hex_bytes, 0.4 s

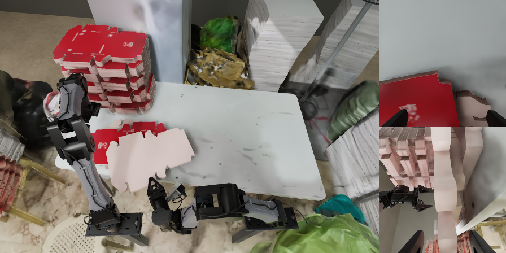R -144 858 297, -40 7 91, 2 100 -7, 52. L -446 794 560, -14 99 1, 18 1 98, 88. Camera 907, 1 83 56, 100 -1 0

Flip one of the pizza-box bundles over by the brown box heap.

8087F18CE7FB80780689F80180781B8127ED8030E5
